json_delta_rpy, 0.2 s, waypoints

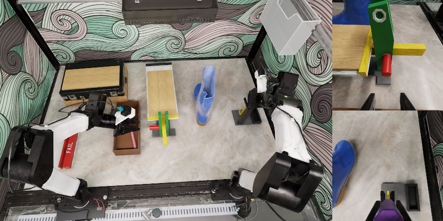R 332 -399 194, 69 1 -72, 1 -100 0, 20. L 261 85 116, 2 -89 -45, -100 -3 2, 31. Camera -124 -23 853, 52 -2 -85, -5 -100 -1

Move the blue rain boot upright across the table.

{"right": {"position": {"x": -0.6, "y": 2.1, "z": -1.2}, "rotation": {"roll": 0.3, "pitch": 0.2, "yaw": 0.7}, "grip": 0.00}, "left": {"position": {"x": 0.0, "y": 0.0, "z": 0.1}, "rotation": {"roll": 0.0, "pitch": -0.1, "yaw": 0.0}, "grip": 0.32}}
